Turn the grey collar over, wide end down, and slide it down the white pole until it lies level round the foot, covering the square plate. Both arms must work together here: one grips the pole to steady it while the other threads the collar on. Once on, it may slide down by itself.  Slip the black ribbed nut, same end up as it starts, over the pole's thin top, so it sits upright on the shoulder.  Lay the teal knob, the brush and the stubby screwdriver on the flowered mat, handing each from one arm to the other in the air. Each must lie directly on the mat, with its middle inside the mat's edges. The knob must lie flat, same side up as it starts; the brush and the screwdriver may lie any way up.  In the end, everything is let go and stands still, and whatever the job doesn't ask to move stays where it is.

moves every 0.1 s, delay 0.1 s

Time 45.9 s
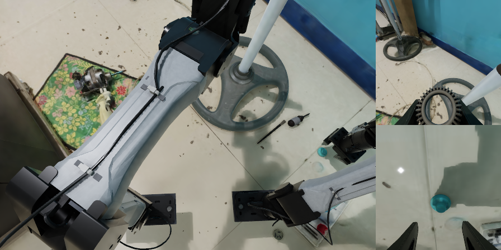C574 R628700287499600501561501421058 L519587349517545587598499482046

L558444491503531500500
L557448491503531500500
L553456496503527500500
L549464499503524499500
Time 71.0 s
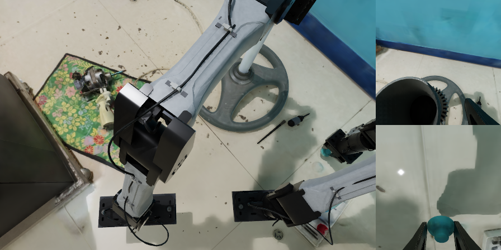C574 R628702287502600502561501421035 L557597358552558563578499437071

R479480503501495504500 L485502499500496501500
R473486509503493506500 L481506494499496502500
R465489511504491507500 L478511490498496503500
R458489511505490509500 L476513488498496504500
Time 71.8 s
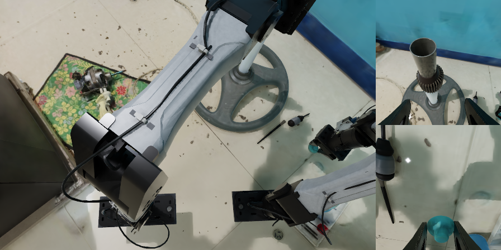C574 R609692289489599505571511430035 L549592347553556564577499436071

R452490512505489511500 L466525487499500503506
R452490512506489511500 L464531489498501504500
R452490512506490511500 L460540492497502506500
R452490511505490512500 L459543493498504506500
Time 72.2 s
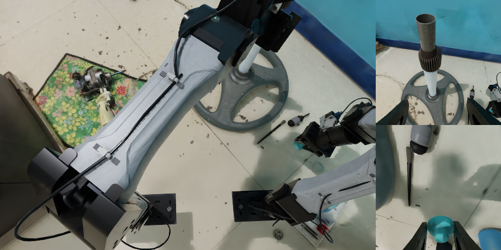C574 R595689291479597507576521439035 L541594339556555562575498434077

R452490511505490512500 L459546493498506505500
R465493509504493509500 L470538497498504505500
R465492508504494509500 L472538496498505505500
R462491508504494510500 L470540495499506504500
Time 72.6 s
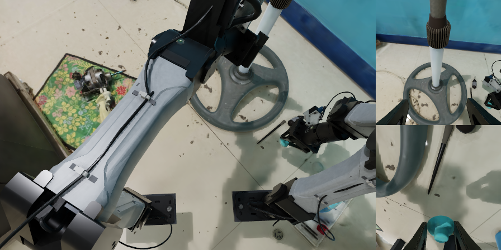C574 R582687293470595508580530448035 L532602335559555558571498429077

R454490508504492511500 L461546493498506505500
R464492506503495509500 L470539495497505505500
R464492506503495510500 L472538493498506504500
R460491507503494511500 L469540491499507503500
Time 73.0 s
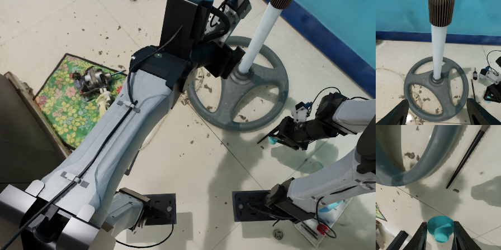C574 R572684295463592508582537456035 L524609333563556554566499425077

R453490507503492512500 L462546489498507504500
R464492506502495510500 L471538492498506504500
R464491505502496510500 L473537491498507503500
R460490506502495511500 L470538490499508503500
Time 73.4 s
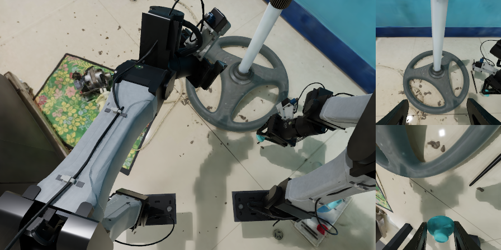C574 R560682297454589507582545465035 L515618330567556548559499419077

R453489506502493512500 L463545488498508503500
R464491506502496510500 L472537490499506503500
R464491505502496510500 L473537488499507503500
R461490506502495511500 L471541487498508502500
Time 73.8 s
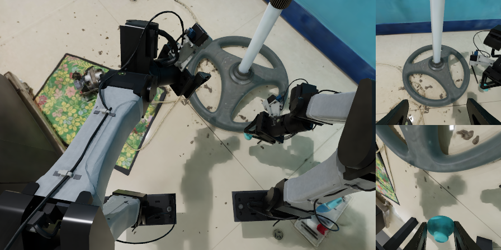C574 R550680298448585505581551472035 L507624327570556544554500416077

R454489506502493512500 L464547485497508502500
R464491505501495510500 L473543486496507502500
R464490505501495510500 L475545484496508502500
R461489506502495511500 L473547483496509502500
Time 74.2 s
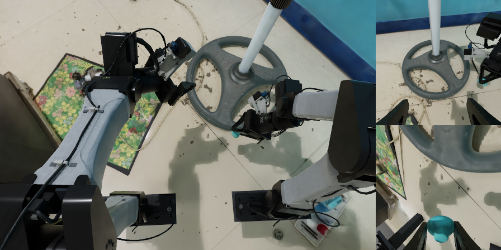C574 R538678299441581502579558480035 L499631324573556540547502412077

R453487507502493512500 L467553480495509502500
R465489505500495510500 L476544483496508502500
R464488506500495511500 L481542480499509501500
R461487511502494511500 L482544476499510501500
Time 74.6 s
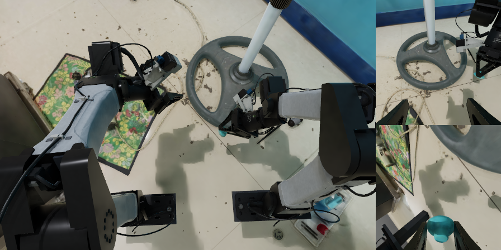C574 R528676299435576500576564487035 L492640321575558534541500409077

R452486512503492513500 L479552471496510501500
R450486512502492513500 L482554467497511501500
R451488509500492513500 L486552465498511501500
R451490507498492512500 L489551462498512500500
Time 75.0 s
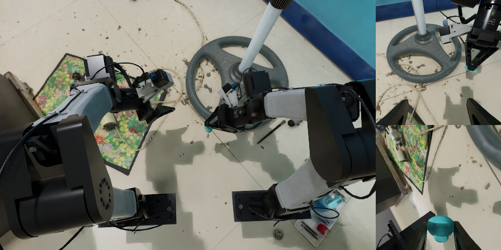C574 R515673302429570498570571499035 L487650315577558526532500405077

R465493505497494509500 L492539469498509500500
R464492505497494510500 L495535471499508500500
R460492507498493510500 L497535471498507500500
R452491507499491511500 L497539468495507499500
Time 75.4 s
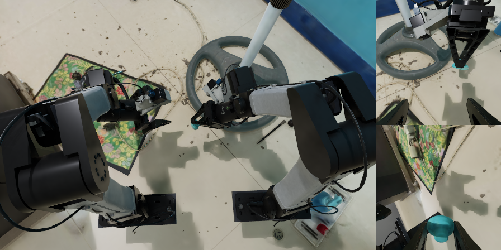C574 R504670304424564494564577505035 L485659309579559519522503402077

R464493504498493509500 L497533472494505499500
R479496502497496506500 L503527478495504499500
R490499501496498504500 L509526482495503500500
R492500502497499503500 L516523485493502499500
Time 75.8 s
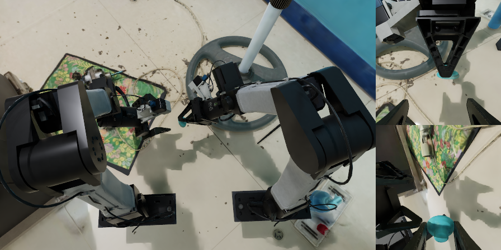C574 R496668305420560490559580510035 L485665306580558515516505401077

R492501502497499503500 L519519486491501499500
R492501501497499503500 L518516487490498498500
R492501501498498503500 L511515486489497498500
R493502501498498502500 L508513485487496498500
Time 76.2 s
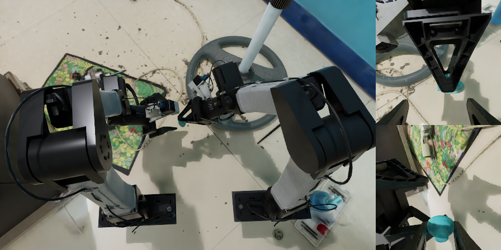C574 R495668305420559490558581509035 L490667308580559515512509401077

R493502501498498502500 L507513487489497499500
R493502501498498502500 L508513488490497499500
R493502501498498502500 L507513487491497499500
R493502501498498502500 L507513487490497499500
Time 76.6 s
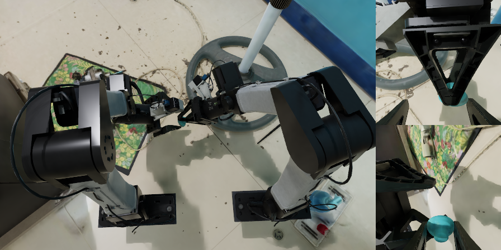C574 R495668305420559490559581509035 L493667309580559514513507401077

R493501500497498503500 L508512487491498499500
R493500499498498503500 L506512487491498499500
R495499499 L501512487491498499500
R496499500 L499512486492498499500
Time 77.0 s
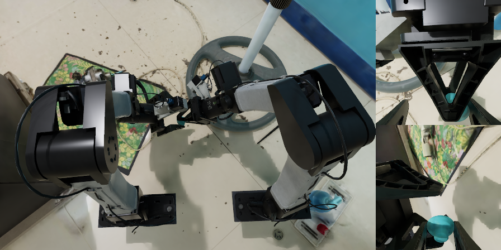C574 R495668306419558489558581508035 L496668309580558513513505401077

R496500500 L499512486493498500500
R496500500 L499512486493498500500
R496500500 L499512486493498500500
R497500500 L498512486493498500500
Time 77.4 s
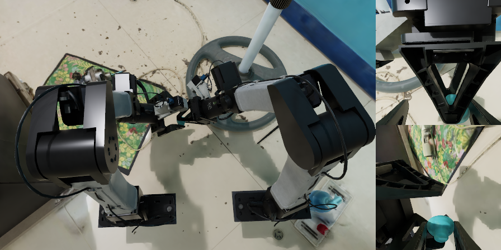C574 R494668306419558489557581508035 L496668309580558513513504401077

R497500500 L498512486493499500500
R497500500 L498512486493499500500
R497500500 L498512487493499500500
R498500500 L498512487493499500500
R498500500 L498512487493498500500
L498512487493498500500
L498512487493499500500
L498512487494499500500
L498512487494499500500
L498512487493499500500
L498512487493499500500
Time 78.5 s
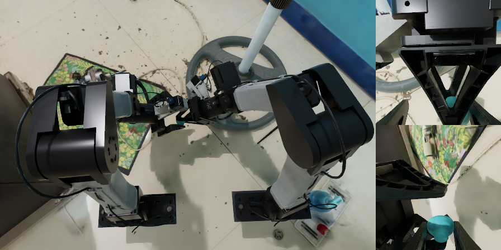C574 R494668305419557488557582508035 L496668309580558513514504401077

L498512487494499500500
L498512487494499500500
L498512487494499500500
L498512487493499500500
L498512487493499500500
L498512487494499500500
L498512487494499500500
L498512487493499500500
L498512487493499500500
L498512487494499500500
L498512487494499500500
L498512487494499500500
L498512487494499500500
L498512487493499500500
L498512487493499500500
L498512487494499500500
L498512487494499500500
L498512487494499500500
L498512487493499500500
L498512487493499500500
L498512487494499500500
L498512487494499500500
L498512487494499500500
L498512485494499500500
L498513483494499500500
L497514481493499500500
L497514480493499500500
L497514480494499500500
L496514479494499500500
